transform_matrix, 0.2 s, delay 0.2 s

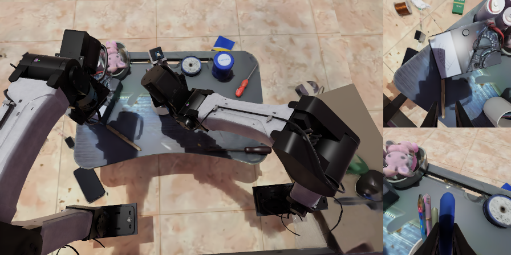R 382 62 343, 73 23 -64, 29 -96 -2, 17. L 296 248 399, 17 21 -96, 75 -66 -1, 23. Camera 64 30 966, 25 -6 -97, -12 -99 3
right matrix: 0.620 0.286 0.730 0.382 0.168 -0.958 0.232 0.062 0.766 -0.021 -0.642 0.343; gripper: 0.017
left matrix: 0.639 0.750 0.173 0.296 0.719 -0.661 0.215 0.248 0.275 -0.013 -0.961 0.399; gripper: 0.023

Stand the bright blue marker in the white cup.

right matrix: 0.621 0.286 0.729 0.381 0.176 -0.958 0.226 0.061 0.764 -0.012 -0.646 0.341; gripper: 0.031
left matrix: 0.639 0.750 0.172 0.296 0.719 -0.661 0.215 0.248 0.275 -0.014 -0.961 0.399
